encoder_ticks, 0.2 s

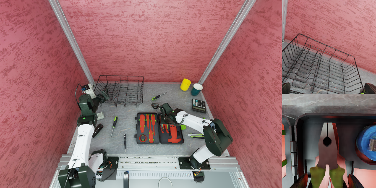R joints 35 92 55 -36 9 33, 287 -137 49, 31 3 -95, 1 -100 -3, 57. L joints 10 58 49 -2 12 -24, 368 330 312, 98 -4 -21, 5 -90 43, 99. Camera -113 58 898, 62 0 -78, 1 -100 1
2444,3096,2679,1634,2147,2427,57,2158,2707,2600,2025,2184,1771,99

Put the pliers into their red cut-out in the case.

2446,3136,2681,1647,2152,2433,16,2158,2707,2600,2025,2184,1771,99
